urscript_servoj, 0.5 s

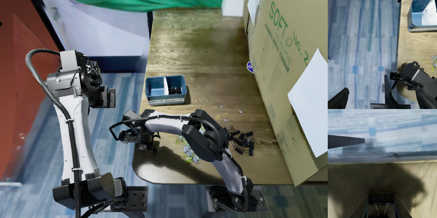R joints 58 127 93 -51 -3 -27, 228 148 15, 1 13 -99, 100 -9 0, 31. L joints 13 76 99 -85 5 11, 267 280 321, 48 3 -88, 3 -100 -2, 92. Camera -149 42 866, 57 2 -82, 0 -100 -2
servoj([1.0038, 2.2100, 1.6284, -0.8814, -0.0551, -0.4682]) # right
rq_move(168) # right
servoj([0.2347, 1.3278, 1.7244, -1.4864, 0.0935, 0.1918]) # left
rq_move(0) # left

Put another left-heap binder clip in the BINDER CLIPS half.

servoj([0.8873, 2.0579, 1.8119, -0.9223, -0.0467, -0.6419]) # right
rq_move(212) # right
